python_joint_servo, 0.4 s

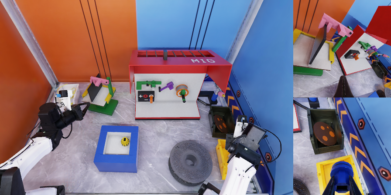R joints -37 50 41 -36 -3 -23, 221 -465 179, 59 -39 -70, -32 -92 24, 24. L joints 2 73 37 22 35 -26, 381 216 228, 81 -56 -20, -37 -74 55, 0. Camera -127 -58 873, 65 -1 -76, -1 -100 0
right.servo_j([-0.653, 0.874, 0.724, -0.625, -0.057, -0.402])
right.gripper.move(0.024)
left.servo_j([0.029, 1.267, 0.640, 0.385, 0.618, -0.459])
left.gripper.move(0.000)

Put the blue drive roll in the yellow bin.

right.servo_j([-0.915, 0.895, 0.852, -0.953, -0.142, -0.566])
right.gripper.move(0.012)
left.servo_j([0.053, 1.227, 0.644, 0.483, 0.661, -0.459])
